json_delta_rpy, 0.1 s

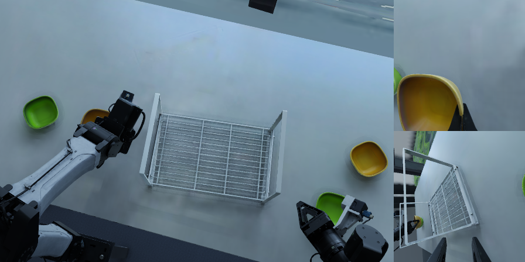R 230 -237 127, 66 51 -55, -22 -57 -79, 32. L 320 286 82, 39 30 -87, -4 -94 -34, 3. Camera 59 -15 1057, 31 8 -95, 25 -97 0

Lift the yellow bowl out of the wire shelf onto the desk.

{"right": {"grip": 0.35}, "left": {"position": {"x": -0.2, "y": 0.8, "z": -7.3}, "rotation": {"roll": 0.3, "pitch": 0.2, "yaw": 0.0}, "grip": 0.00}}
